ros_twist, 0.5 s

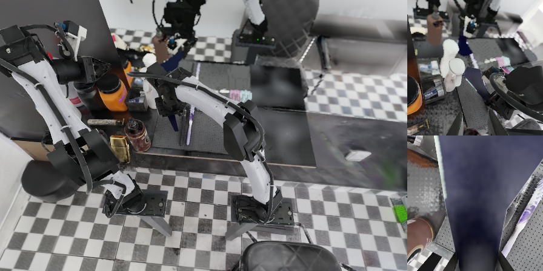R 324 140 131, 27 19 -95, 40 -92 -7, 31. L 309 305 360, 71 -50 -50, -36 -86 36, 23. Camera -166 -7 831, 49 1 -87, 6 -100 2

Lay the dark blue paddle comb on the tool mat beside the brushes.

right_twist: {linear: {x: 0.011, y: 0.018, z: -0.074}, angular: {x: -0.09, y: 0.19, z: -0.33}}
right_gripper: {position: 0.000}
left_twist: {linear: {x: 0.000, y: 0.000, z: 0.000}, angular: {x: 0.00, y: 0.00, z: 0.00}}
left_gripper: {position: 0.024}
